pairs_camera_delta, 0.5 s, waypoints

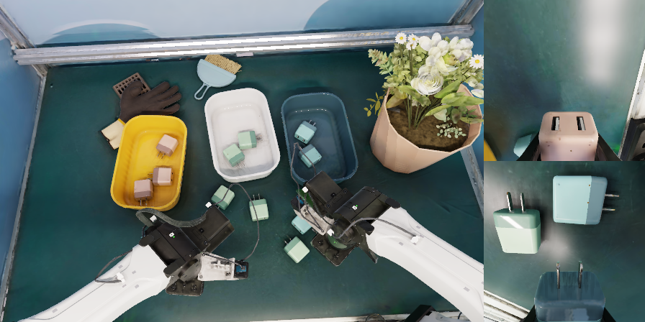R 194 177 756, 5 40 92, 70 -67 25, 41. L -105 232 738, -1 41 91, -6 91 -41, 42. Camera 847, -2 -38 -92

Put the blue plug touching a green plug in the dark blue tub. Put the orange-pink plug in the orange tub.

R: position x=-4 y=-6 z=-10 rotation rx=+0.2 ry=-1.5 rz=+0.8 grip=-16 | L: position x=+2 y=-8 z=-9 rotation rx=+1.5 ry=+1.0 rz=-1.0 grip=-16
